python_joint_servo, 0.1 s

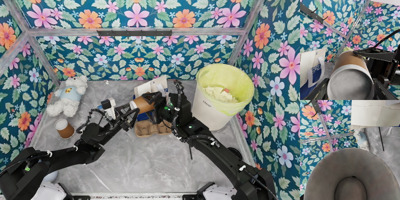R joints 30 71 58 0 -19 90, 334 -47 304, 62 75 -25, -22 -14 -97, 85. L joints -41 85 36 67 8 -34, 312 5 304, 62 -72 30, -75 -44 50, 66. Camera -113 -57 895, 62 -1 -78, -1 -100 0
right.servo_j([0.532, 1.241, 1.015, -0.007, -0.339, 1.566])
right.gripper.move(0.085)
left.servo_j([-0.716, 1.479, 0.629, 1.170, 0.134, -0.599])
left.gripper.move(0.066)

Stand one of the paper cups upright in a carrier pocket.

right.servo_j([0.531, 1.239, 1.006, 0.012, -0.340, 1.570])
right.gripper.move(0.080)
left.gripper.move(0.063)
